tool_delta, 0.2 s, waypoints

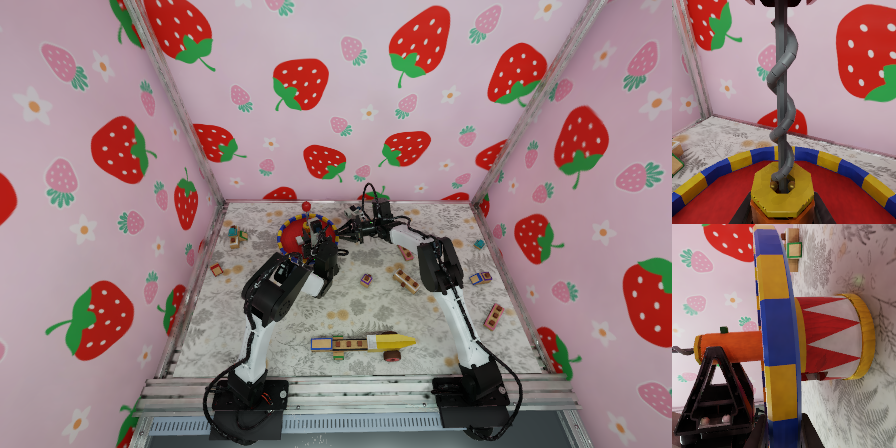R 21 810 613, -98 15 -13, 15 99 3, 18. L -84 754 589, -43 2 90, 90 3 43, 31. Camera 904, 1 78 63, 100 -2 0

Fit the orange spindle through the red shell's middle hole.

R500500500500500500488 L507502500500501499539
